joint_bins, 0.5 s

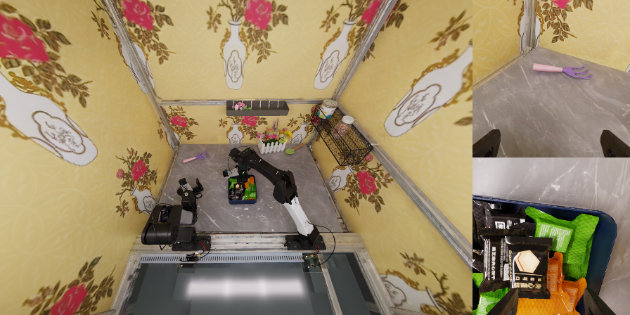R joints 43 138 134 -81 -7 -55, 340 41 97, -2 15 -99, 99 14 0, 57. L joints 0 80 2 67 -15 -12, 315 354 107, 94 28 -19, 31 -94 16, 94. Camera -130 55 882, 64 1 -77, 0 -100 -1

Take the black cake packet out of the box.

128 128 129 127 128 128 154 128 128 128 128 128 128 255
